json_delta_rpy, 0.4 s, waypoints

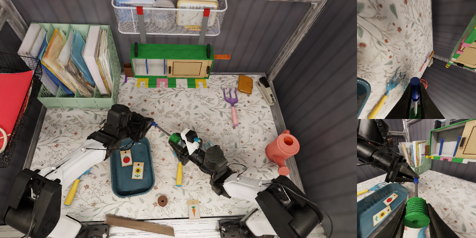R 313 -41 160, 67 73 -14, 72 -68 -9, 37. L 396 58 144, 54 -62 -57, 50 -31 81, 16. Camera 12 -1 908, 46 -7 -89, -4 -100 5

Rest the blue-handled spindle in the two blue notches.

{"right": {"position": {"x": 3.8, "y": 3.9, "z": -5.3}, "rotation": {"roll": 0.1, "pitch": 0.1, "yaw": 0.0}, "grip": 0.00}, "left": {"position": {"x": -0.2, "y": 0.8, "z": -1.7}, "rotation": {"roll": 0.3, "pitch": 0.5, "yaw": 0.4}, "grip": 0.00}}
